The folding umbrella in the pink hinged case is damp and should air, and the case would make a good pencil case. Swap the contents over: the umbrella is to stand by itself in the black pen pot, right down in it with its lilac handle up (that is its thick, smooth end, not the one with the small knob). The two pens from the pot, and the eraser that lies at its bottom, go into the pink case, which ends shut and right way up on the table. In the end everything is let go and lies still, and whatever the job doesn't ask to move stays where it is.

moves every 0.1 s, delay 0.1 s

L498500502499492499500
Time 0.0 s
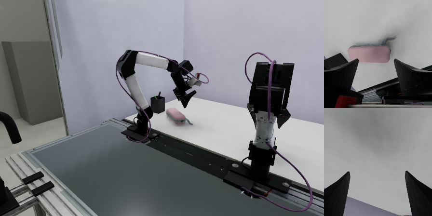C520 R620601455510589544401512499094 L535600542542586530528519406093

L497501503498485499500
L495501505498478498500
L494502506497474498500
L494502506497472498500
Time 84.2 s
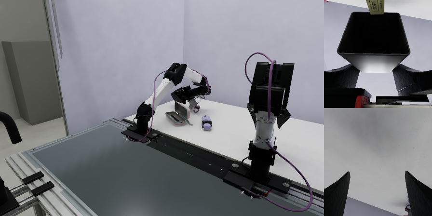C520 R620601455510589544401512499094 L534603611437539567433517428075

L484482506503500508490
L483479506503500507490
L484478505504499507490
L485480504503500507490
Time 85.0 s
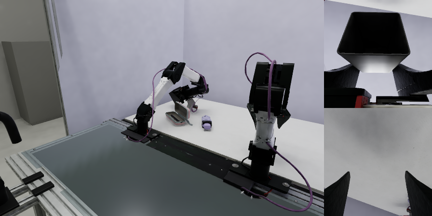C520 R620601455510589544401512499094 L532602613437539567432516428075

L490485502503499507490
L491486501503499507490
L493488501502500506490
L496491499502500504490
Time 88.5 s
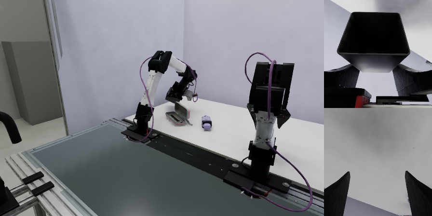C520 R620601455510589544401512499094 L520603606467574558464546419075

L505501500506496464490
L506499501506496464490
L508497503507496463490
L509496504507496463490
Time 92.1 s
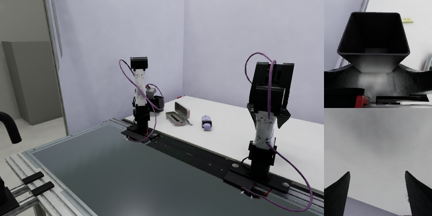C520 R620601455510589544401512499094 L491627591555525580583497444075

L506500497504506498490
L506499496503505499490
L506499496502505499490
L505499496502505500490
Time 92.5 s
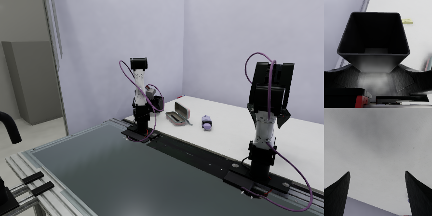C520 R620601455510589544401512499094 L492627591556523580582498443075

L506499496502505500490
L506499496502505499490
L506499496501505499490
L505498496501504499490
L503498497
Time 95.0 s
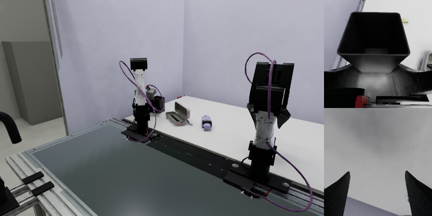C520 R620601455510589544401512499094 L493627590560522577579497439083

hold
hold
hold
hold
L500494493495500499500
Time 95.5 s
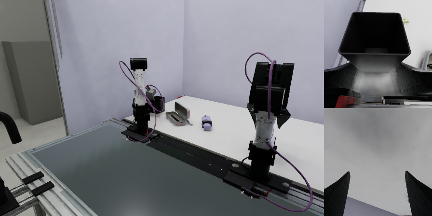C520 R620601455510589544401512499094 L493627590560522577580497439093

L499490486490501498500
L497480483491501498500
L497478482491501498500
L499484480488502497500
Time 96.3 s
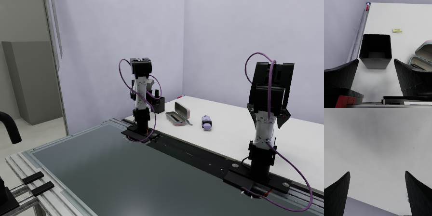C520 R620601455510589544401512499094 L489608585558522579581498441093

L499472487493505501500
L506481492492510506500
L512488496492515511500
L519495500491519515500
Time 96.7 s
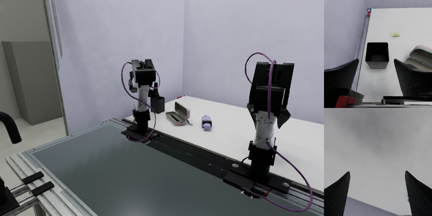C520 R620601455510589544401512499094 L488596584559524577579503439093

L525501500491522517500
L527506501490523518500
L526509502491521519500
L525513504491520519500
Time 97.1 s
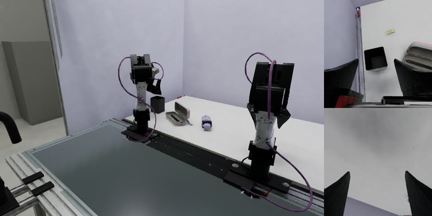C520 R620601455510589544401512499094 L494592587568537563564513424093

L525515504492520520500
L525518505492520520500
L525519506492520521500
L525521506493520521500
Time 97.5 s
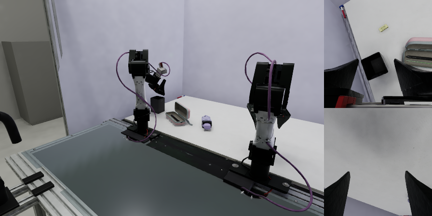C520 R620601455510589544401512499094 L502593590571550549546519414093

L525523506493520521500
L525525505492520521500
L525526505492520521500
L525527505492520521500
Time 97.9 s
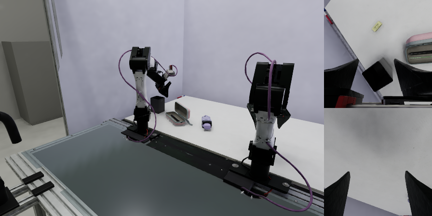C520 R620601455510589544401512499094 L511598594568566533524523406093

L525528504492521521500
L525528503492521521500
L525528503491521522500
L525528502491520522500
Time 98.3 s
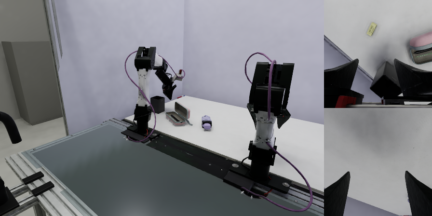C520 R620601455510589544401512499094 L522605598558580515496521402093

L524527501491520522500
L523527500491520521500
L521525498490519521500
L512520495491514517500
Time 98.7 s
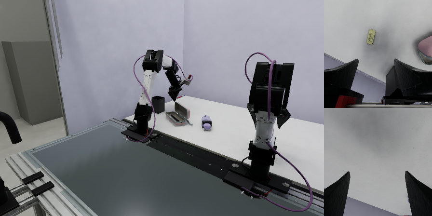C520 R620601455510589544401512499094 L533611603544590502474516405093

L509518492491513516500
L505516490491511514500
L507514493492511513500
L508515492493509511500
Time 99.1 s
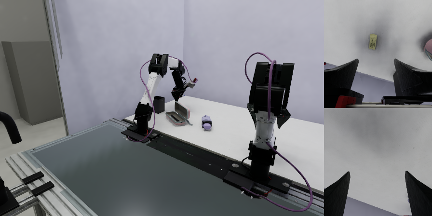C520 R620601455510589544401512499094 L538614606533594496461510409093

L506514490492507510500
L504512490493506509500
L504510492494505507500
L504511491494505507500
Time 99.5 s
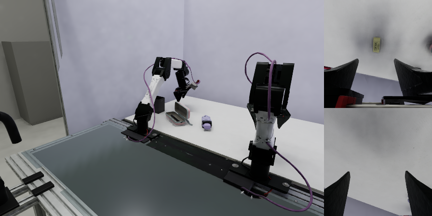C520 R620601455510589544401512499094 L542615608528596494454508411093

L504511491494505507500
L504511491494504506500
L501511489494503506500
L499511487493502505500
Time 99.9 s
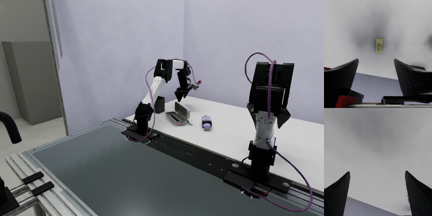C520 R620601455510589544401512499094 L544616609525596493451507413093

L498509488494501505500
L499509489494501504500
L499510489494501504500
L500509490495501503500
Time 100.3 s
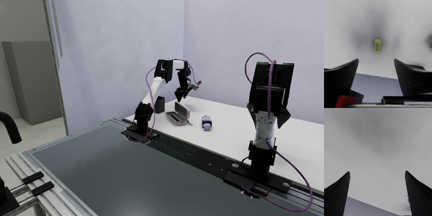C520 R620601455510589544401512499094 L543616608524597492451504413093

L500506492496501502500
L500501496
hold
hold
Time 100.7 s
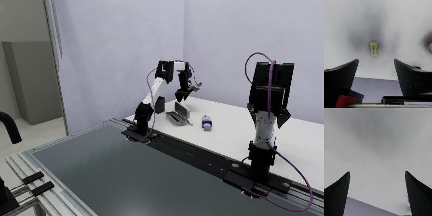C520 R620601455510589544401512499094 L543619606521597487450499414093

hold
hold
hold
L502511504501500499460
L504519507501501499460
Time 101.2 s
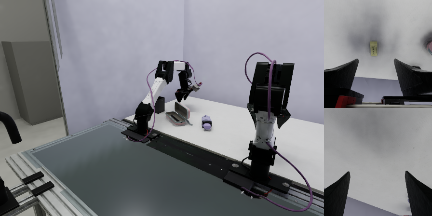C520 R620601455510589544401512499094 L543618606521597487450499414087

L506525508501501499462
L506528508501501499489
L504524506501501499493
L502520503
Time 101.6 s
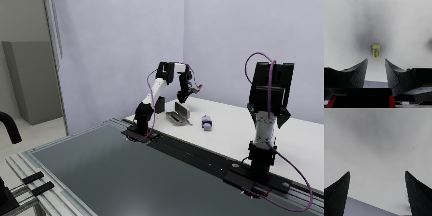C520 R620601455510589544401512499094 L544623607521597488449500414044

L501516502500501500500
L501515501
L501512501
L501513500
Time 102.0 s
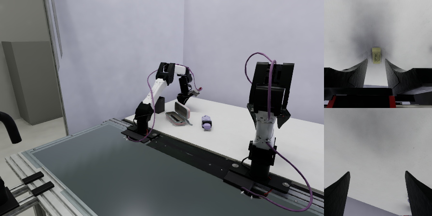C520 R620601455510589544401512499094 L545627607521597487449499414044

L499514499
L499512499
L500506501
L501503501
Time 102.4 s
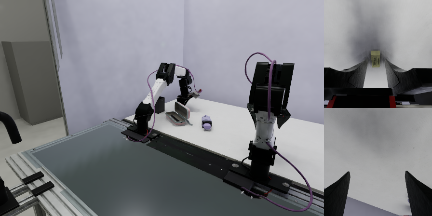C520 R620601455510589544401512499094 L544631607520597486449498414044

L500503500
L500503500
L500503500
L500503500
L500503500
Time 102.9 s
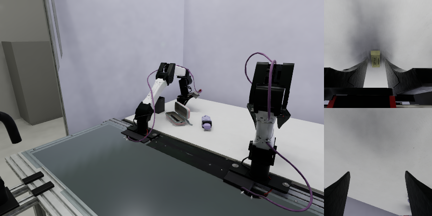C520 R620601455510589544401512499094 L544631607520597486449499414044

L500503500
L500503500500500500460
L500503500500500500460
L499503498499500500470
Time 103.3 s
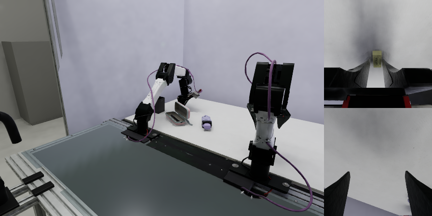C520 R620601455510589544401512499094 L545631608521597488448500414031

L499503498499500500481
L499503498499500500481
L499503498499500500481
L495486493498501501490
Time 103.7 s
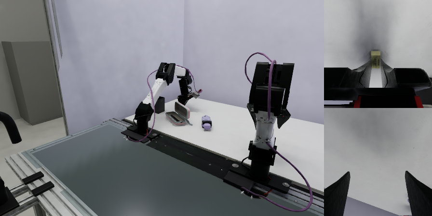C520 R620601455510589544401512499094 L545631608521597488448500414020

L492470488497502501490
L487452480499505499490
L482434473502508497490
L479422466506509494490
L485432475506507493490
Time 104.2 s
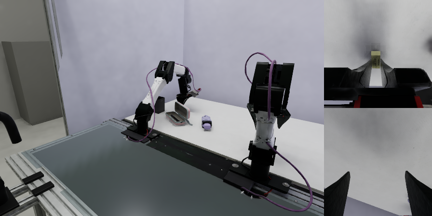C520 R620601455510589544401512499094 L541625602519597484444497417020

L485438472506508493490
L486456471504508494490
L482468460501509496490
L483465460503509494490
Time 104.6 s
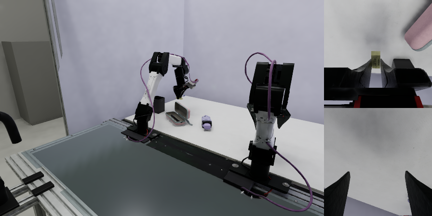C520 R620601455510589544401512499094 L536609593522597487438503422020

L487465462505509492490
L488468461506509491490
L490475461506509491490
L493483459506509492490
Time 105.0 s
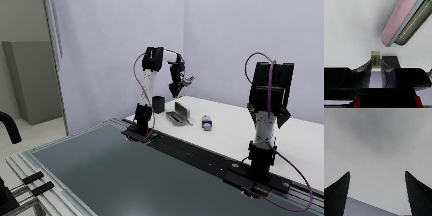C520 R620601455510589544401512499094 L528602580523596487432507427020

L495488459506509492490
L496492458505509492490
L500492473504507492490
L501497474504507492490
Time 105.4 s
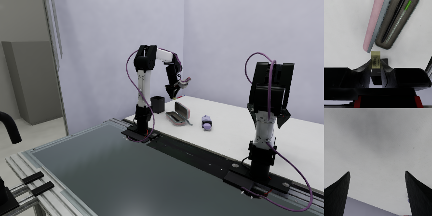C520 R620601455510589544401512499094 L524600565525596488427511433020

L502502472504508492490
L500508461504509493490
L502501470504507493490
L507502474505508492490
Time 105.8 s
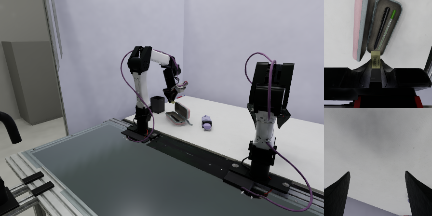C520 R620601455510589544401512499094 L521604554527595488422514439020

L510508476504508491490
L509515471503510492490
L509511474503509493490
L514507483504508492490
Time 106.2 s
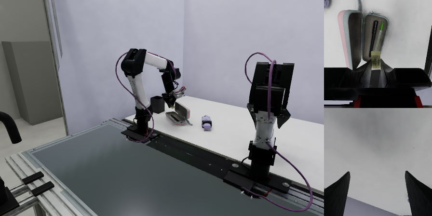C520 R620601455510589544401512499094 L520609544529595487417518447020

L517505490504507492490
L517507492503506493490
L515505494502505494490
L515501495502505494490
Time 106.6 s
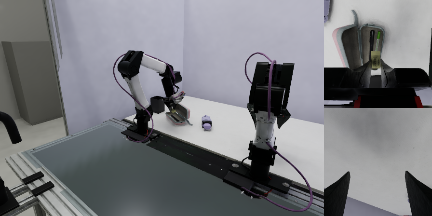C520 R620601455510589544401512499094 L522613539531594487414522454020

L514500496502504494490
L513499496501504494490
L512500495501504494490
L512500495501504494490
